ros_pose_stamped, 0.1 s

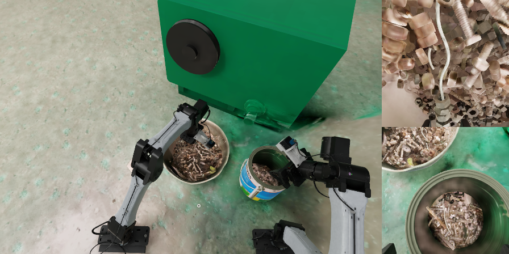R 208 -270 282, 45 40 -80, 65 -76 -2, 94. L 412 40 87, 8 -7 -99, -81 57 -11, 27. Camera -81 43 974, 54 1 -84, 2 -100 0
right_pose: {position: {x: 0.2083, y: -0.2704, z: 0.2821}, orientation: {x: -0.891, y: -0.324, z: -0.296, w: 0.117}}
right_gripper: {position: 0.0940}
left_pose: {position: {x: 0.4121, y: 0.0400, z: 0.0868}, orientation: {x: -0.458, y: 0.887, z: -0.050, w: 0.019}}
left_gripper: {position: 0.0270}

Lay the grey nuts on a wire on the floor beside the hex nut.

right_pose: {position: {x: 0.2083, y: -0.2701, z: 0.2822}, orientation: {x: -0.891, y: -0.324, z: -0.296, w: 0.117}}
right_gripper: {position: 0.0946}
left_pose: {position: {x: 0.4177, y: 0.0395, z: 0.0720}, orientation: {x: -0.466, y: 0.882, z: -0.058, w: 0.026}}
left_gripper: {position: 0.0278}
